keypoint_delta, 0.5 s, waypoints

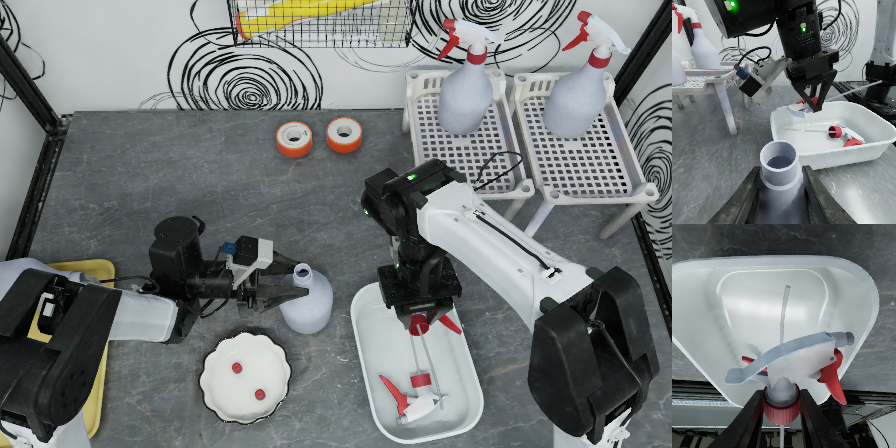R 122 734 262, 6 95 -29, 99 -1 16, 31. L -50 718 317, 100 8 4, 4 1 -100, 34. Camera 845, 0 87 50, 100 0 0

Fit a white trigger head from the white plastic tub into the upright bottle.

R502486497501501508488503507 L500499498500502511500502497
